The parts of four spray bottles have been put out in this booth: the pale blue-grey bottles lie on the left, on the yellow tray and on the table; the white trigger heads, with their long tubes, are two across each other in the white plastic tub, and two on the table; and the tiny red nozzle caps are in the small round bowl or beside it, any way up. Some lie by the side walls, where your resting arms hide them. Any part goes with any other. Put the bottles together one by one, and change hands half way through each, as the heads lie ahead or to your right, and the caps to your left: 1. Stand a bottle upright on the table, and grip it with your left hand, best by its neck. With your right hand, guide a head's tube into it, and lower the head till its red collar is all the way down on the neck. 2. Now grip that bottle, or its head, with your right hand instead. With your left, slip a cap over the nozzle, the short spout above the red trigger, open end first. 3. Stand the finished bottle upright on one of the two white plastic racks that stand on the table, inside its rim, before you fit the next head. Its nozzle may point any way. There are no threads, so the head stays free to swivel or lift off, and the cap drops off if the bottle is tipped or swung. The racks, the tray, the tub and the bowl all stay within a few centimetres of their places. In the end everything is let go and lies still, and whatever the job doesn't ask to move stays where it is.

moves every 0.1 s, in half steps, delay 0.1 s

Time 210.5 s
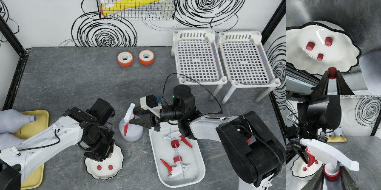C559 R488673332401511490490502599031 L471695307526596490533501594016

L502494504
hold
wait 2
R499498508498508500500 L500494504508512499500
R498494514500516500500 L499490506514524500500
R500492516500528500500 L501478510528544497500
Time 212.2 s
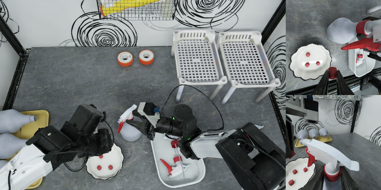C559 R487673332404511526526500597031 L473671310536587533593464496016

R510496501496508500500 L515442532587586532500
R510496501496508500500 L518448534579574529500
R508496499496506500500 L522454539572564526500
R506496501 L529468544554546520500
R504498500 L533478546541532515500
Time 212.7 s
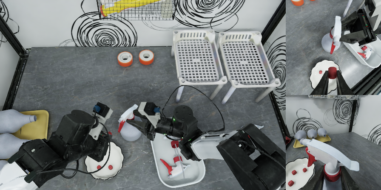C559 R488673333405512528529502596031 L474662314541576551583491445016

L532488542527520509500
L530494540520512504500
L527488531516506500500
L523482527515504496500
L521480525513502493500
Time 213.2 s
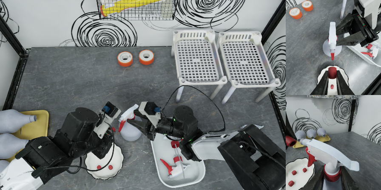C559 R488673333405512529529502596031 L476663316541575552579500438016

L519480524513500493500
L520482522511500493500
L518482522511500493500
L516484520511500495500
L513486513509500495500
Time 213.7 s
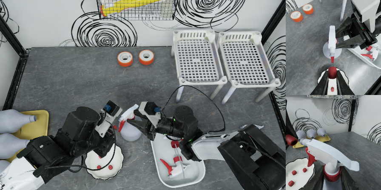C559 R488673333405512529529502596031 L478661318542573554579501438016

L507490509
L504496504
hold
hold
L498504498
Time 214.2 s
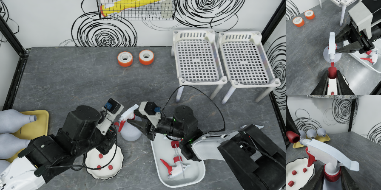C559 R488673333405512529529502596031 L479660320543570557578501438016

L498504498
L498504498
L498504498
L498504498
L498504498
L498504498
L498504498
L498504498
L498504498
L498504498
L498504498
L498504498
L502498504496500500500
L507490509
L510488515
L514486516
L513488513
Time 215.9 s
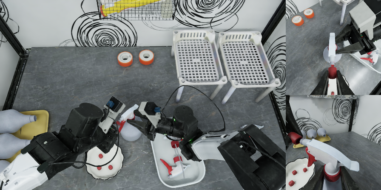C559 R488673332405512528529502596031 L480660321542572555578501438016

L511490513
L509488511
L507486509501500494500
L505486507503500494500
L505486507503500494500
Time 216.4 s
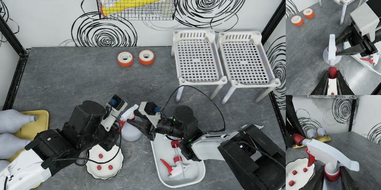C559 R488673332405512528529502596031 L481660322542572555579501438016

L505486507503500494500
L505486507503500494500
L505486507503500494500
L506488505
L506492503
L504496500
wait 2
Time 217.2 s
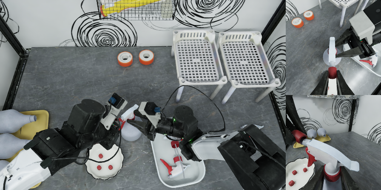C559 R488673332405512528529502596031 L481659322544571556578501438016

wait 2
L502510502
L503520506
L503528506
L502538504
L502540502
L502540498
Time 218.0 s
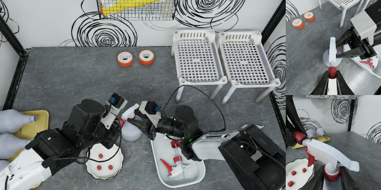C559 R489673333405512529530503595031 L482661324544569557579500438016

L502528500
L504524502498502500500
R498500496 L506520505502502496500
R496500496 L509516509509502493500
R496500496 L509512509515502488500
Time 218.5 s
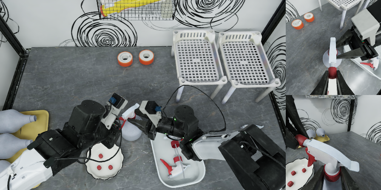C559 R489673334406512531531503595031 L482661325546566559579500438016

R495502493 L509508507522502482500
R495502491 L509506505526502481500
R495502491 L509502505529502479500
R495502491 L509500505531502477500
R495502491 L507496505533502476500
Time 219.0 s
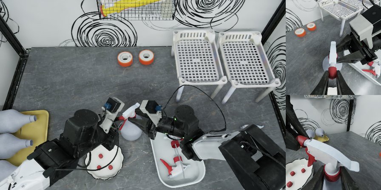C559 R489673334406512531531503595031 L483661325554550568579500438016

R495502491 L508494503531502477500
R495502491 L506492503531502479500
R497502494 L504496500524500483500
R498500496 L500500498522500484500
R498500496 L500500498515500490500
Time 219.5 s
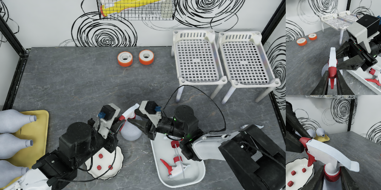C559 R489673333405512530530503595031 L483661326558534574579499438016

R498500496 L500500498511500495500
L500500498506500497500
hold
hold
hold
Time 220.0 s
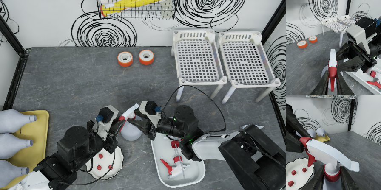C559 R489673333405512530530503595031 L483661326559531575579499438016

hold
hold
hold
hold
hold
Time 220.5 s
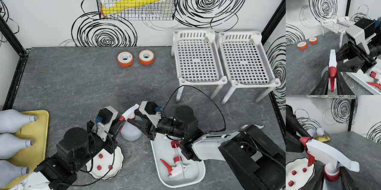C559 R489673333405512529530503595031 L483661325559529575578499438016

L500500500500500500519
L500500500500500500519
R500500502500502500521 L500500500500500500512
R503500508500504500521 L498506500
R503494510502504502513 L498508498
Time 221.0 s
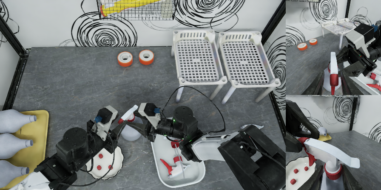C559 R489677330405517527528506596050 L484660326560527575578499438033

R500472518509506507500 L498510498
R498466518511504509500 L500510498
R498466518511504509500 L498510498
R501466510513498510500 L500510498
R504472498511490509500 L498508498
